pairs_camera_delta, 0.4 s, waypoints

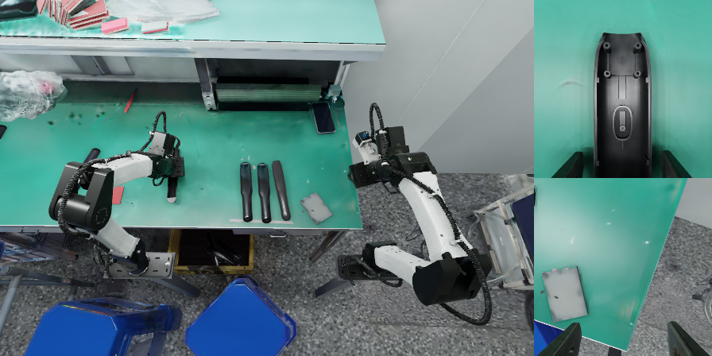R 285 -15 883, -15 5 99, 94 -29 16, 64. L -343 -34 1058, -6 3 100, 99 -8 7, 58. Camera 951, 2 -45 -89

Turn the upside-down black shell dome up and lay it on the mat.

R: position x=+0 y=+0 z=+0 rotation rx=+0.0 ry=+0.0 rz=+0.0 grip=-1 | L: position x=+0 y=-1 z=-2 rotation rx=+0.0 ry=+0.0 rz=+0.2 grip=-37
